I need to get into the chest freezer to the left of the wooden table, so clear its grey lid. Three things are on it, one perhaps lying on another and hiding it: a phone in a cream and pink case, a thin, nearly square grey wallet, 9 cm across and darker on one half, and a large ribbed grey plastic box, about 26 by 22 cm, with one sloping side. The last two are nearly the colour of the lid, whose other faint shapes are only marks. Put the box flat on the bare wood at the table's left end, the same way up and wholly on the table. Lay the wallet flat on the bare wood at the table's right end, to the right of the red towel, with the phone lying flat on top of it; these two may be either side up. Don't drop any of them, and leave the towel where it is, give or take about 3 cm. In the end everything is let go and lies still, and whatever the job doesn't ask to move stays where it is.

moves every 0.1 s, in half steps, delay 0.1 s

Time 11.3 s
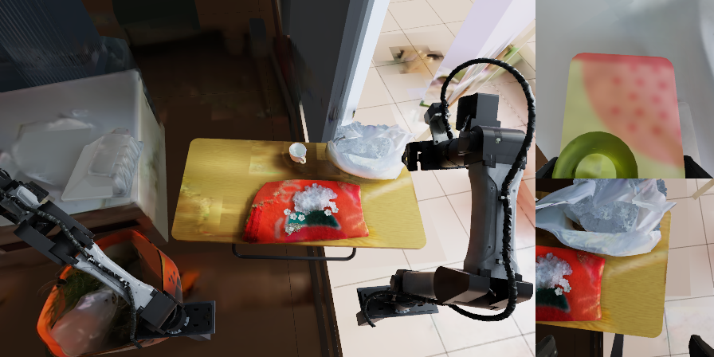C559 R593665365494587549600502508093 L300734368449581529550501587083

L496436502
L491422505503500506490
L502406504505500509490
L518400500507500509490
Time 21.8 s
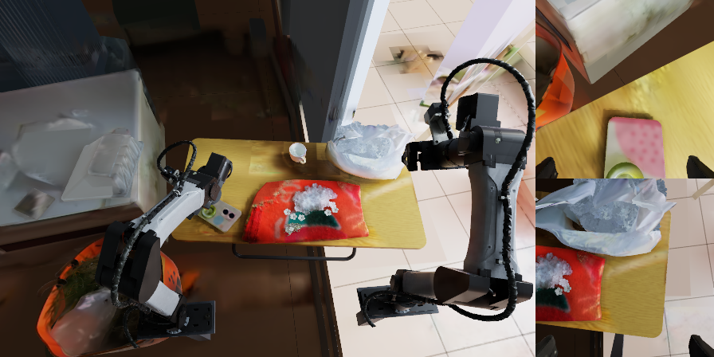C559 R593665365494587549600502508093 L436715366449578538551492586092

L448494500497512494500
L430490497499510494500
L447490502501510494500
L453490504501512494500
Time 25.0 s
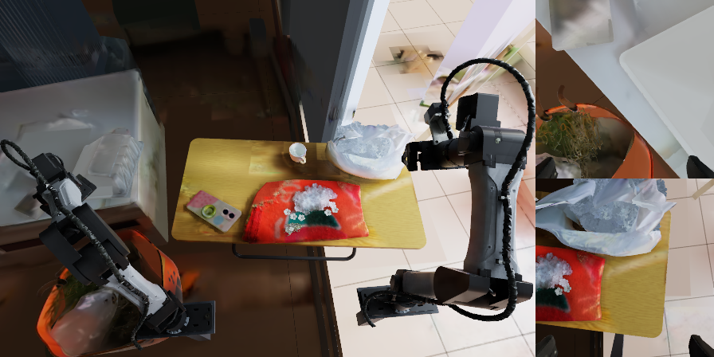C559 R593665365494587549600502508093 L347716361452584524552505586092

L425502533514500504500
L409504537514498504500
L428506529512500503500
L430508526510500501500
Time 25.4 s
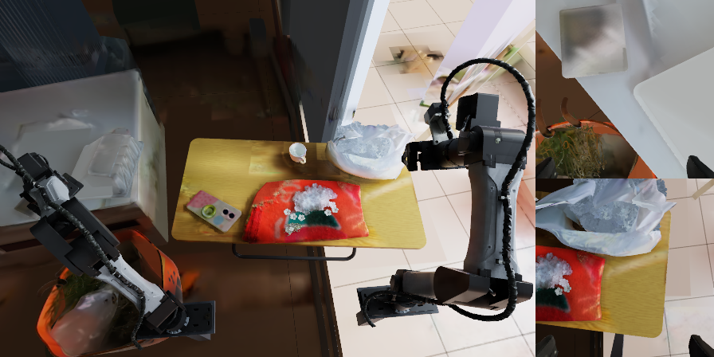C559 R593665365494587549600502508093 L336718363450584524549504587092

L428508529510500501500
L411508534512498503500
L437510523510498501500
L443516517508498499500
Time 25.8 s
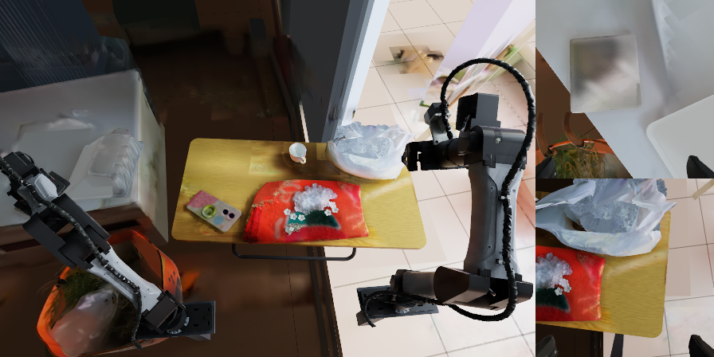C559 R593665365494587549600502508093 L324719366448583523546504589092

L447514520506500499500
L439510525508500501500
L453512518508500499500
L462514514506500499500
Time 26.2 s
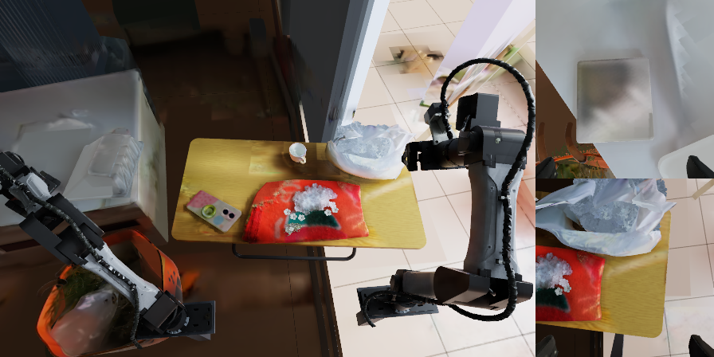C559 R593665365494587549600502508093 L315721367448582522543504590092

L466512514508500499500
L466508518508502499500
L470508516508502499500
L474508515508502499500
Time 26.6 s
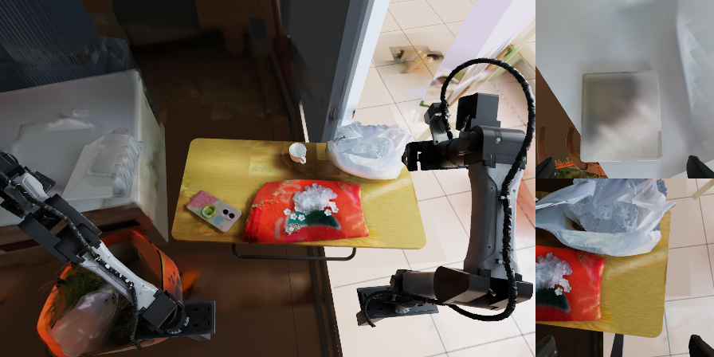C559 R593665365494587549600502508093 L311722367448583521542504591092

L480508514508502499500
L480510514508502499500
L478510515508502499500
L474510515508502499500
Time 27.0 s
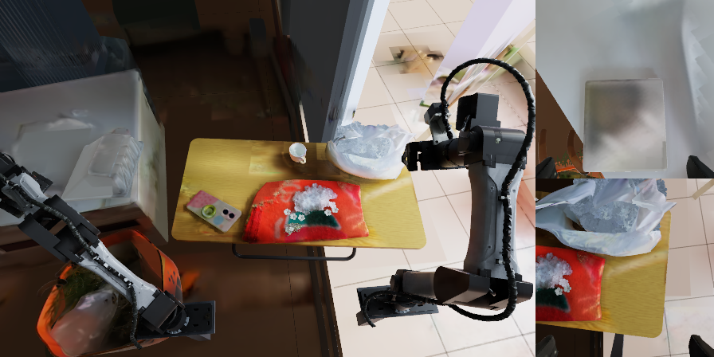C559 R593665365494587549600502508093 L309723367448583520541504591092

L480510514508502499500
L486508512508502499500
L490506513508502499500
L490504515508504501500
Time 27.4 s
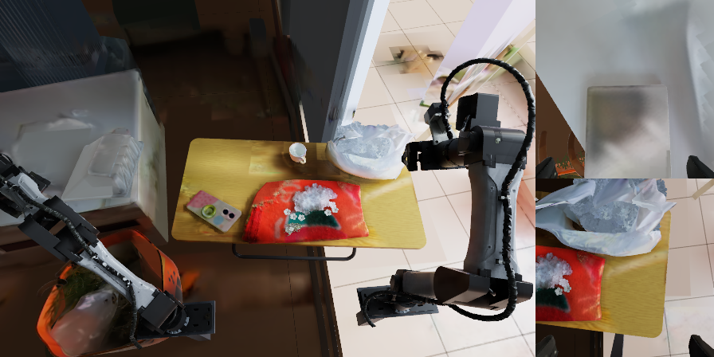C559 R593665365494587549600502508093 L307724367448583519540504591092

L490504515510504501500
L490506515510504501500
L490506513508502501500
L491506511506502501500
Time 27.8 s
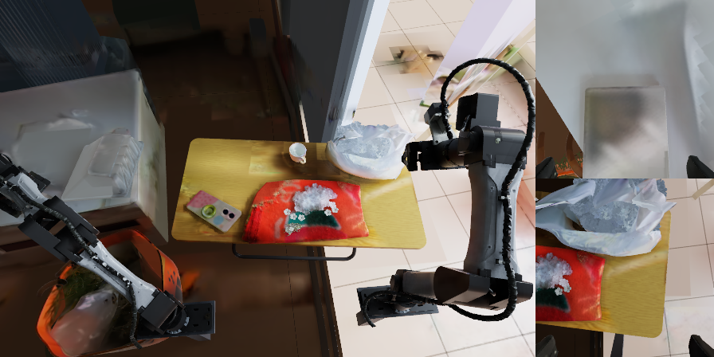C559 R593665365494587549600502508093 L306724368448583521541503591092

L495502507
L495494505
L496488503
L496488502
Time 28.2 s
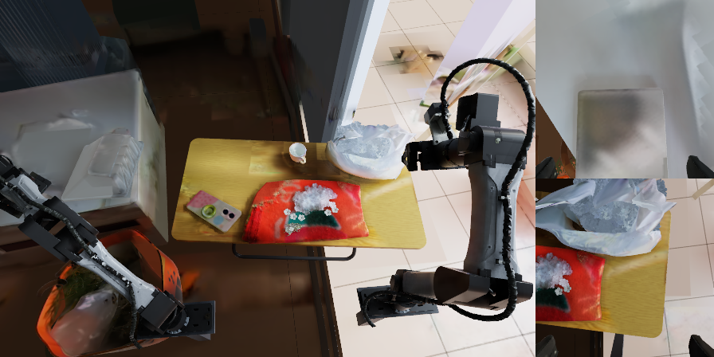C559 R593665365494587549600502508093 L306726369449583523542501591092

L498490500
L498492500
L500496498
L500496498
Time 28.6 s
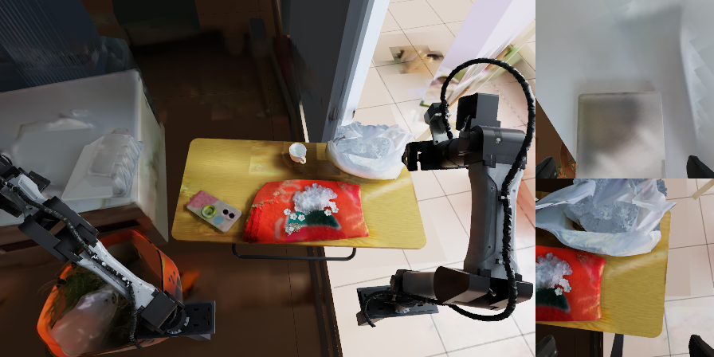C559 R593665365494587549600502508093 L305725369448582523542500591092

L502496498
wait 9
L494514501500498500500
L487530505
L485538506500496500500
L483546506
L485554504
L488552503
L490548501
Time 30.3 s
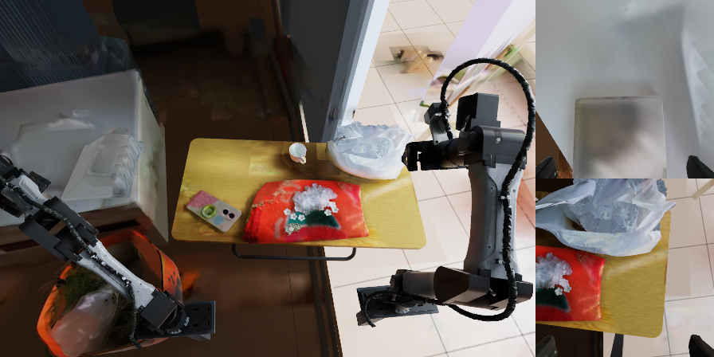C559 R593665365494587549600502508093 L304727370448582524542500591092

L490550501
L492554499
L494562497
L497566496497496496500
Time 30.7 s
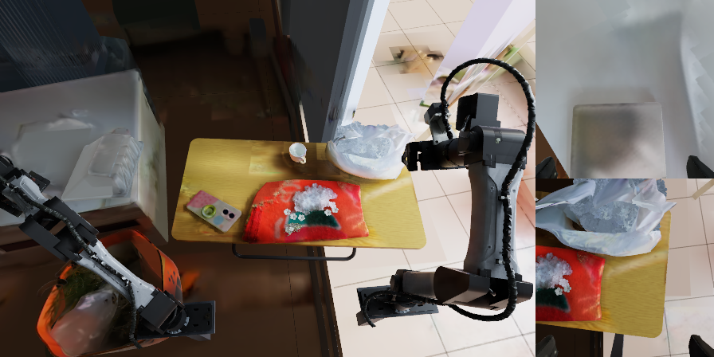C559 R593665365494587549600502508093 L303727371446581525542500591092

L497566496497496496500
L499560494497496496500
L498552496497496496500
L499548494497496496500
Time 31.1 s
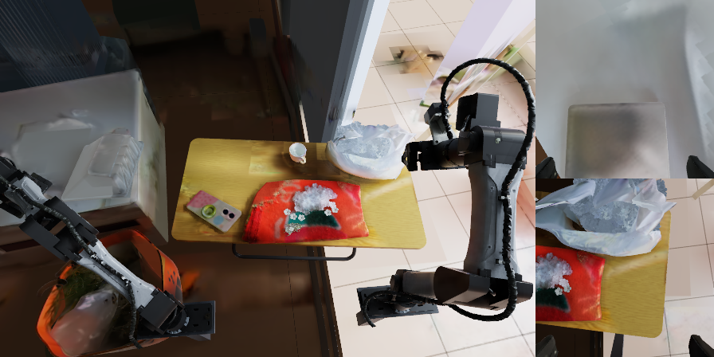C559 R593665365494587549600502508093 L303730371447581525542500591092

L497544496
L497544496
L497544496
L498538496
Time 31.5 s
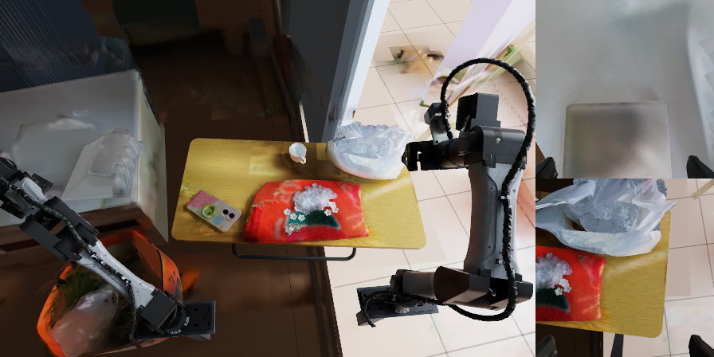C559 R593665365494587549600502508093 L303732371447581524541500591092

L498520496
L498506498
hold
hold
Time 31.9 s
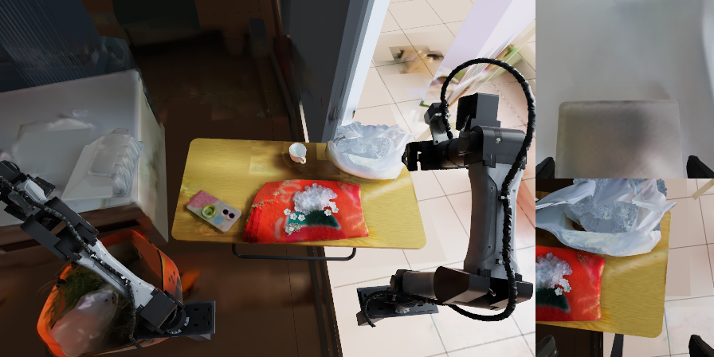C559 R593665365494587549600502508093 L303735371448582523540500591092

hold
hold
L502502498500500500468
L502500498500500500467
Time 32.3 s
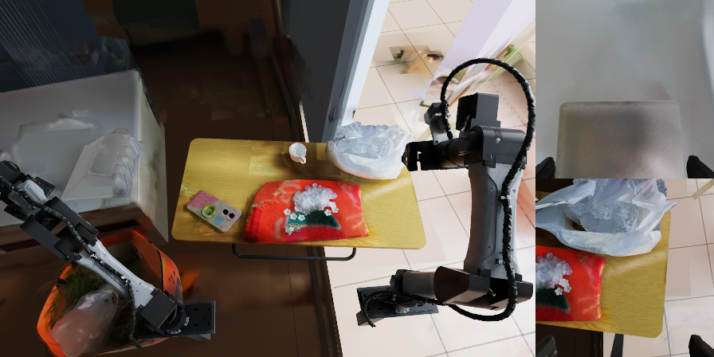C559 R593665365494587549600502508093 L303735371448582523540500592088

L502500498500502500476
L502498500500502500476
L502498500500502500476
L502494500
L502490498
L502482498
L502474500
L502462498
L502450500
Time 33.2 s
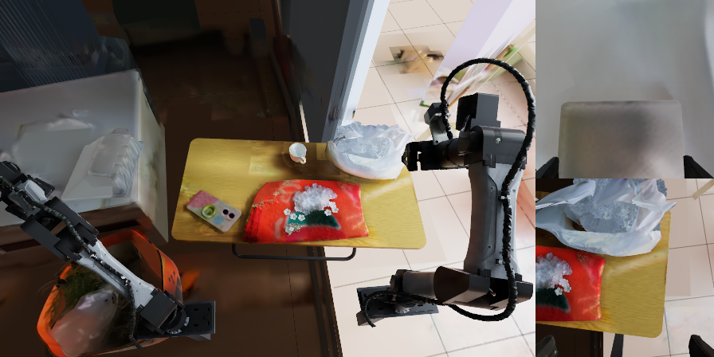C559 R593665365494587549600502508093 L303736371448582523540500592084

L502436500
L500424502
L510410499
L525404495
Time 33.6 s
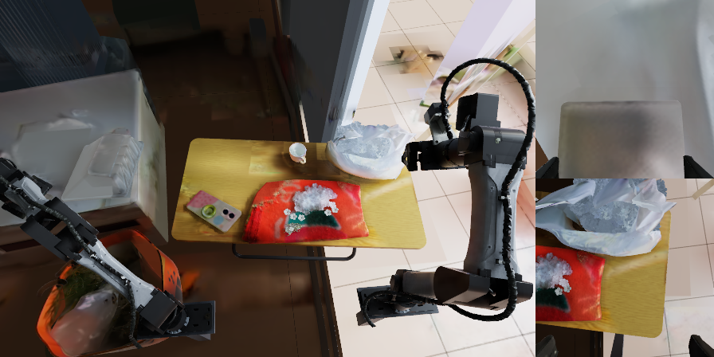C559 R593665365494587549600502508093 L303731370448583522540501592084

L558394491502504502490
L584370492503508504490
L565374498507508509490
L563382514510510513490
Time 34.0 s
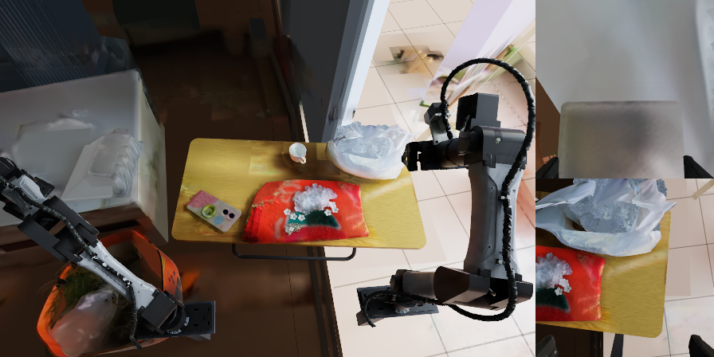C559 R593665365494587549600502508093 L311726366452586520541502591084

L569410516509514511490
L586436508505516507490
L565436514507514509490
L560422517511514511490
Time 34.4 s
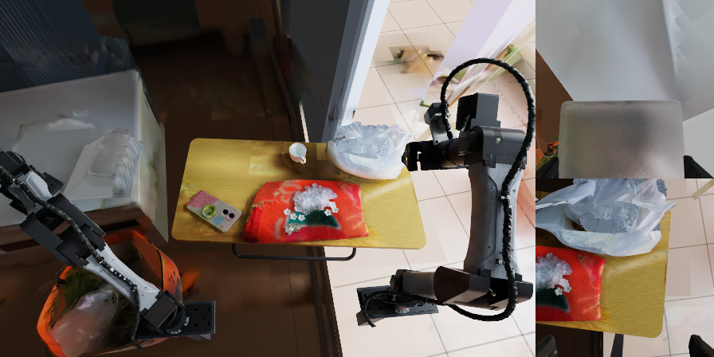C559 R593665365494587549600502508093 L323720365454586521545502589084

L562416520512516514490
L581418516511518511490
L564422518511516511490
L564424520511518511490
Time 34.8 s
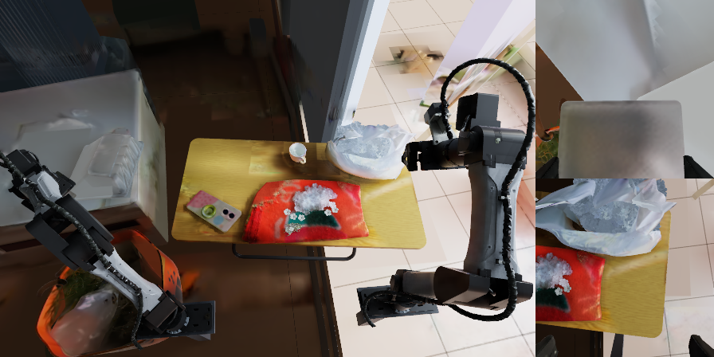C559 R593665365494587549600502508093 L334716365455586524550502587084

L568430518511518511490
L585436512509520509490
L569436516509518509490
L568434520511516509490
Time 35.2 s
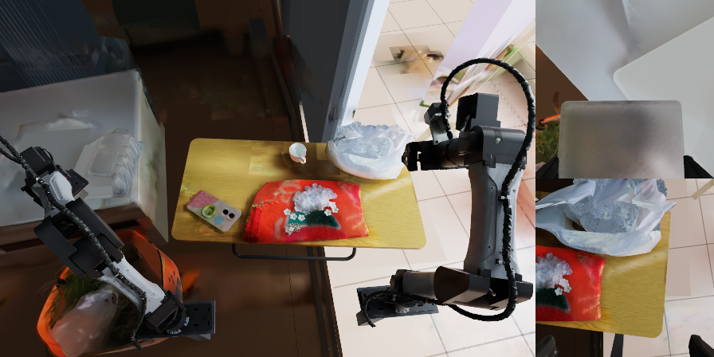C559 R593665365494587549600502508093 L346713366456586527555502583084

L570440519511514509490
L587448513509516507490
L571448515509512507490
L567446516511510509490
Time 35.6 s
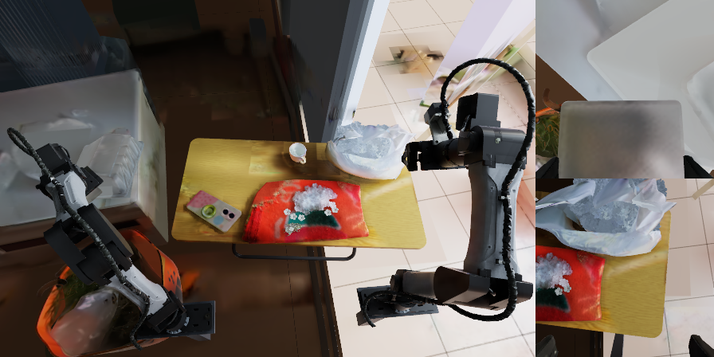C559 R593665365494587549600502508093 L358711367458585531562502579084

L569452514509508507490
L583458510507508507490
L569458512509506507490
L569460512509504505490
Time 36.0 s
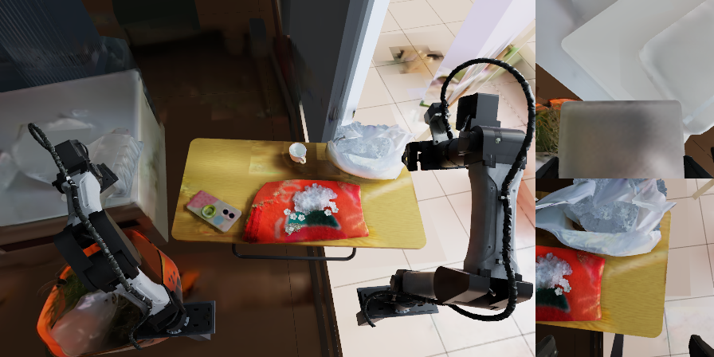C559 R593665365494587549600502508093 L369709370459584535566502575084

L571464513507502505490
L581468514507502505490
L567468510507502505490
L566472508505502505490
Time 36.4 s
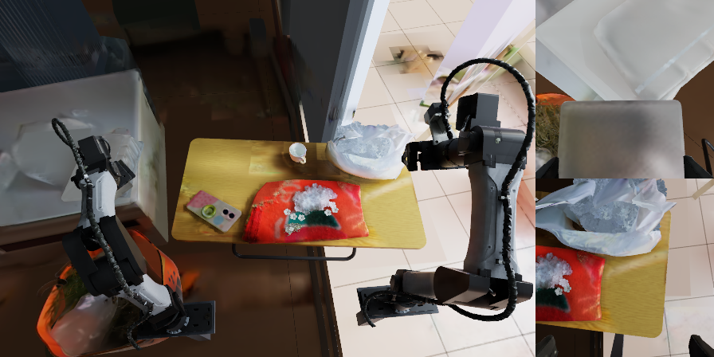C559 R593665365494587549600502508093 L381708373460584537569502572084

L567474510505500505490
L579478512505500505490
L567478508506500503490
L562478508506498503490
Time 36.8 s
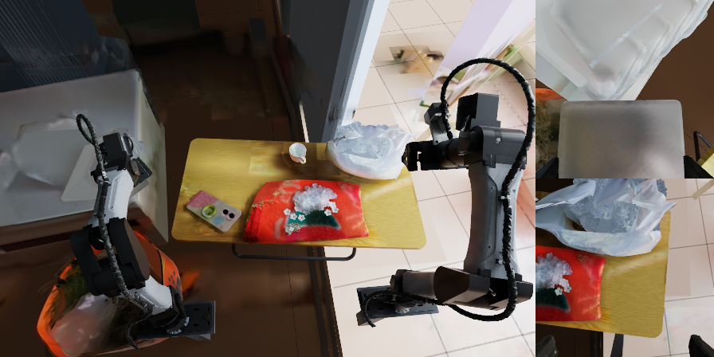C559 R593665365494587549600502508093 L393709376460584538572502570084

L561480511508496503490
L573484515506496503490
L563486512506498503490
L559492511
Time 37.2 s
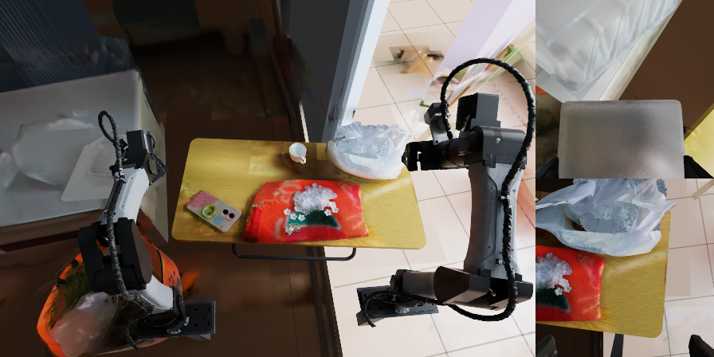C559 R593665365494587549600502508093 L404710379461583540572501569084

L561500515502494502490
L570506519500494502490
L560502517
L556492521504496502490
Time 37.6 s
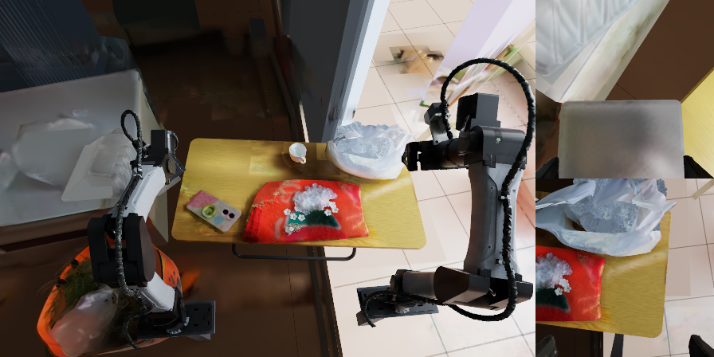C559 R593665365494587549600502508093 L415713382461583539573502568084

L559484525505494505490
L569488531505496505490
L559488525
L556492521
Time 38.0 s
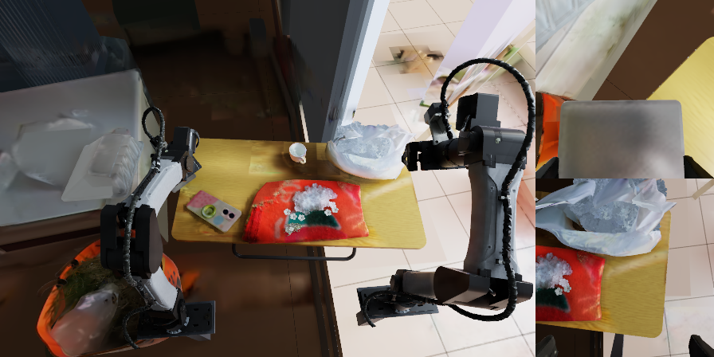C559 R593665365494587549600502508093 L426715386461583540573501568084

L558490521504494502490
L569492527503496504490
L560492519
L558494517
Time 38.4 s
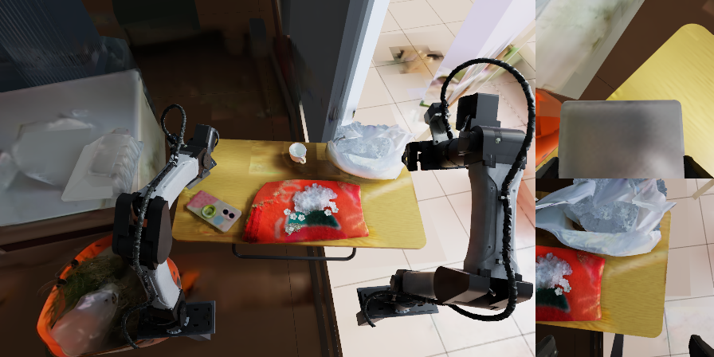C559 R593665365494587549600502508093 L437717390461583541573501568084

L558494519502496504490
L569494527502496504490
L556492517
L559494513
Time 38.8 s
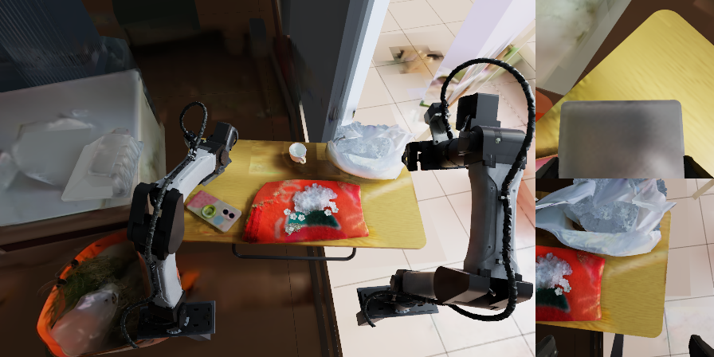C559 R593665365494587549600502508093 L448720395461583541574501568084

L557494513500496504490
L568496522502496504490
L555496515
L557502509499498506490
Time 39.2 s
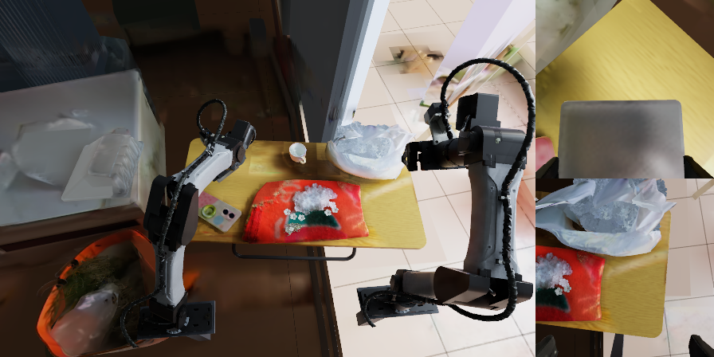C559 R593665365494587549600502508093 L459722399462583542573500568084

L557502511499498506490
L566506518499498506490
L559524513499498506490
L542534503497498508490
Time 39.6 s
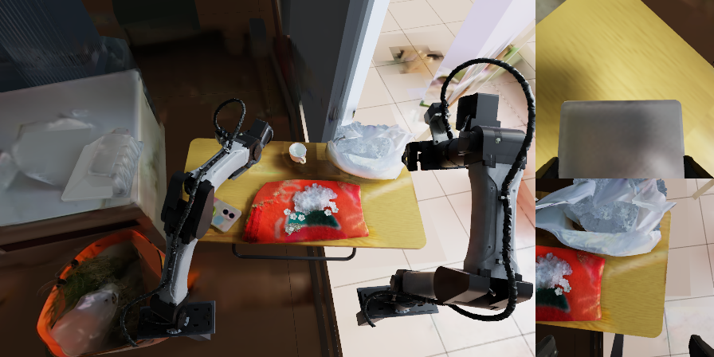C559 R593665365494587549600502508093 L470726403463582542574499568084

L523536497497498508490
L510516499499498508490
L504506502501498506490
L502502504503500504490
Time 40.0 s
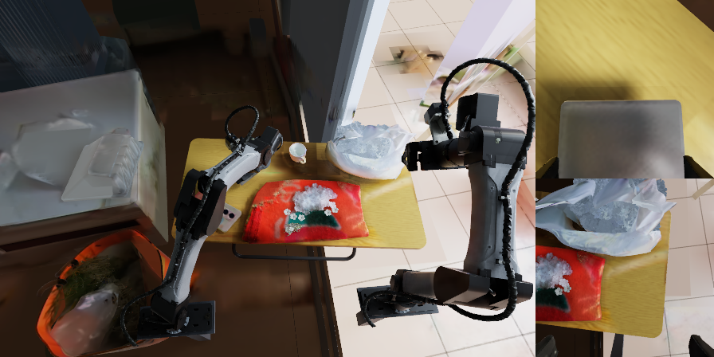C559 R593665365494587549600502508093 L474734403461583539573502568084

L503504504505500505490
L502508502
L498514496501500506490
L499512494499500506490
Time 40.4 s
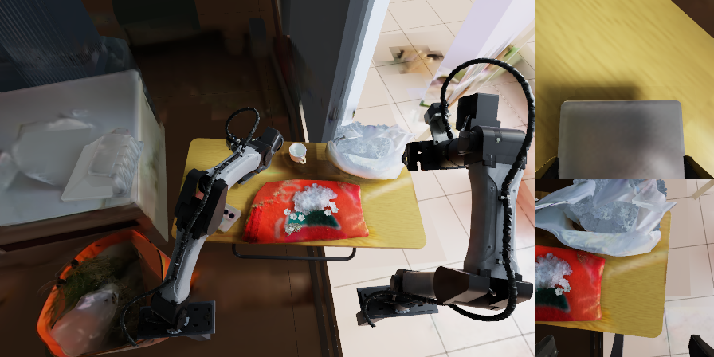C559 R593665365494587549600502508093 L474735404462582542573500568084

L499512494497500506490
L499512494499500506490
L499514492499502506490
L497510492499502506490
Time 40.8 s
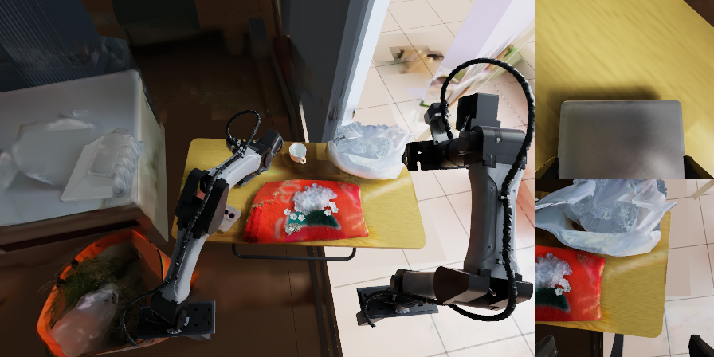C559 R593665365494587549600502508093 L474738404462582542573499569084

L499502494497502506490
L500496496497502506490
L500496496497502506490
L500496496497502506490
L500496496497502506490
L500496496497502506490
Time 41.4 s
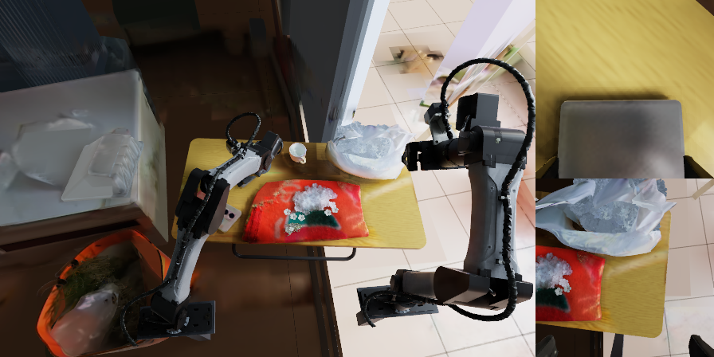C559 R593665365494587549600502508093 L474739404461582542573500569084

L500496496
L500496496
L500496496
L500496498
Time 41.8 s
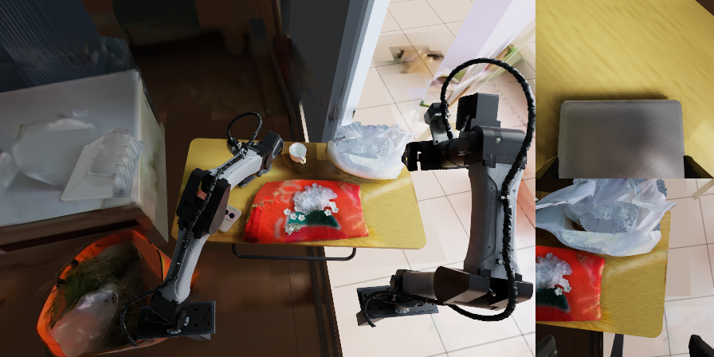C559 R593665365494587549600502508093 L474739404460582541573501568084

hold
hold
hold
hold
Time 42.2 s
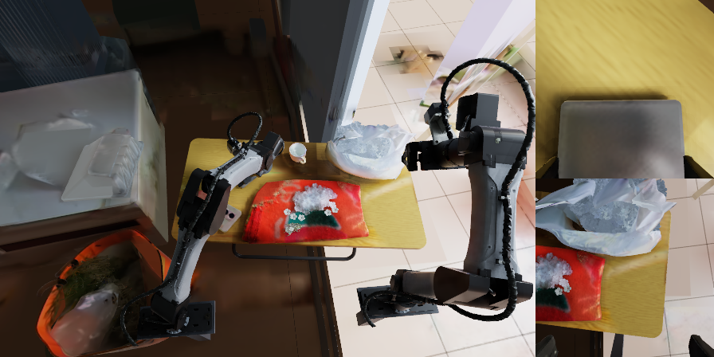C559 R593665365494587549600502508093 L474739403460582541573502568084

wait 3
L500498502502500500514
L500498502502500500510
L500498502502498500508
hold
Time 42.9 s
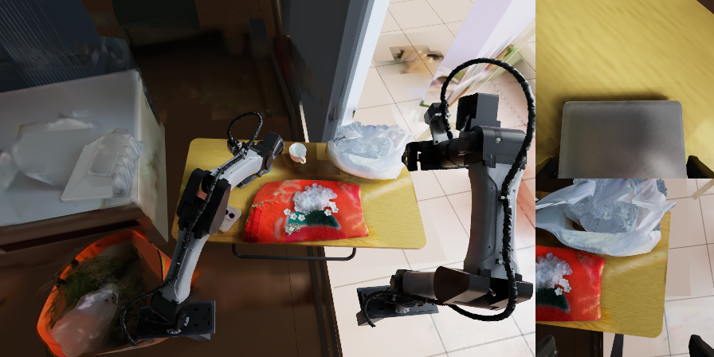C559 R593665365494587549600502508093 L474739403459582541573502568092

hold
hold
R492504501 L500496498
R486506502500498500500 L500490498502500498500
R471514505500494500500 L500480498504500497500
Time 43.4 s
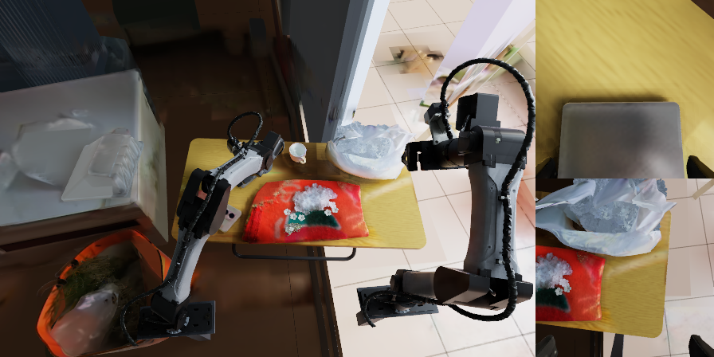C559 R593666365494587549600502509093 L474739404459581542573502568092

R461520507502492500500 L500472498505500495500
R444526509502490500500 L500460498507500495500
R434526510506490499500 L500448498509500493500
R428526513508490499500 L500438498511500493500
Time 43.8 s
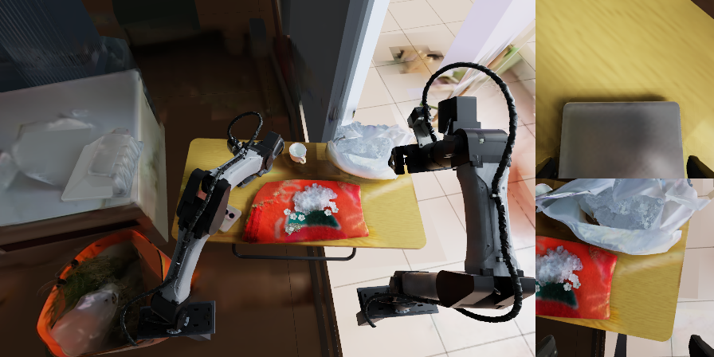C559 R584670366489588546599503517093 L474738404459581542573502568092

R427526517508492499500 L500436498511500491500
R439520519508496499500 L498444496509500493500
R439520521508496499500 L498444496507500495500
R437526523508494501500 L497442494
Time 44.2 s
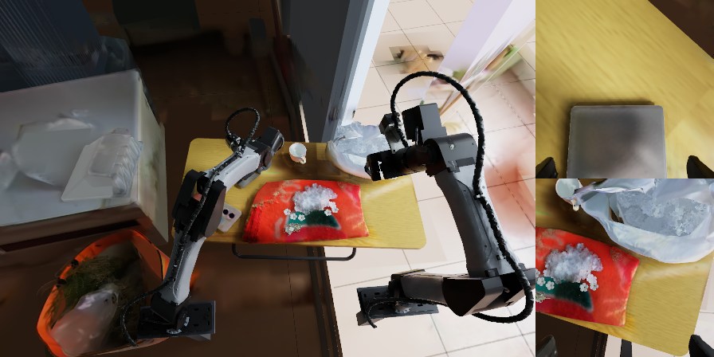C559 R571676366485588545596503526093 L475731404461580546573497568092

R435530522506494501500 L497438494
R432534526506492501500 L486422498504502497460
R428534528506492499500 L475408503506506497460
R430534526506492499500 L467406504506508497470
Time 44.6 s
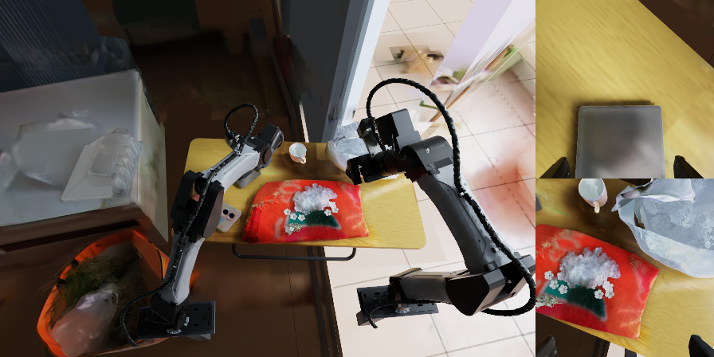C559 R560681367481587545594503534093 L474727403461580545574498567063

R430532526506492501500 L443420507506514499491
R432532526506492501500 L420440508504520500495
R430532526506492501500 L408458509504526502500
R451524520506496501500 L440470511504522498500
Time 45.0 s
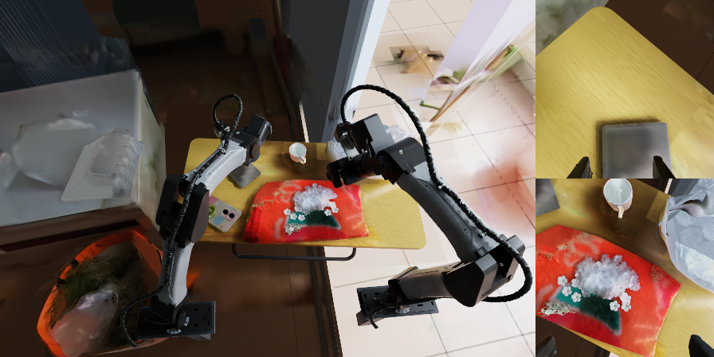C559 R548686369477587544591503542093 L465717404462579548577499564044

R451524520506496501500 L451468518506526497500
R447526520506494501500 L451466522509530495500
R433532522504492498500 L438466517508534497500
R447528518502494498500 L449464518511526495500
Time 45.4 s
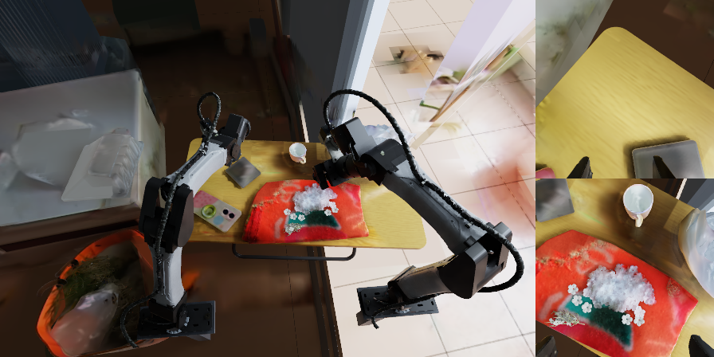C559 R539690371474587543588503547093 L453716404465579551583501556044

R449528518504494498500 L449458524513528495500
R445522521506494501500 L451460524513532495500
R431524522508490501500 L439464521510534497500
R445520520506492501500 L451464518510528497500
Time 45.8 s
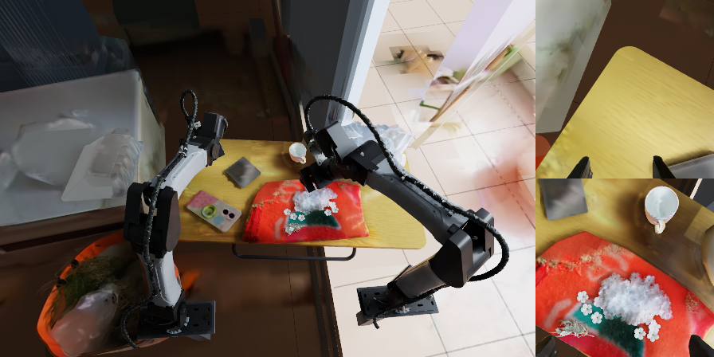C559 R530696372473587541585502552093 L442714406469578554588502547044

R443516523508494503500 L449462522512528497500
R438510527507492505500 L449464520515532496500
R424516529508490503500 L439464521515534496500
R439512523508492503500 L451464518515526496500
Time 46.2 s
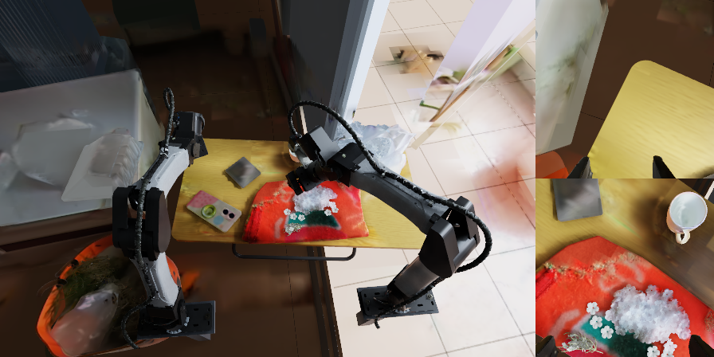C559 R521701373471588539582502557093 L431713407474578557592503539044

R441514523508492503500 L453460522516528498500
R438514527508492503500 L453460522516530498500
R425520533508490503500 L441460523516532498500
R440516527506492503500 L451462518516526498500
